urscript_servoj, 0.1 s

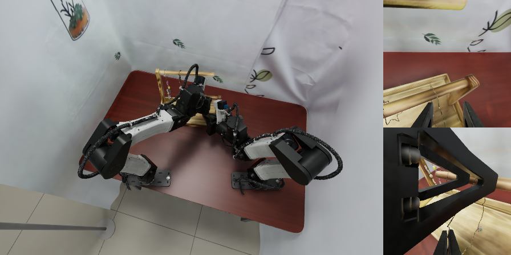R joints 38 75 7 56 -4 19, 254 -11 113, 72 67 -21, 59 -74 -33, 2. L joints -41 75 41 3 -6 -21, 308 -15 155, 71 -48 -52, -41 -88 25, 34. Camera -198 25 862, 46 2 -89, 3 -100 -1
servoj([0.6700, 1.3125, 0.1190, 0.9850, -0.0716, 0.3362]) # right
rq_move(249) # right
servoj([-0.7135, 1.3063, 0.7082, 0.0504, -0.1038, -0.3631]) # left
rq_move(163) # left

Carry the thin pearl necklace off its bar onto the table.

rq_move(255) # right
servoj([-0.7126, 1.3072, 0.6710, 0.0634, -0.1033, -0.3638]) # left
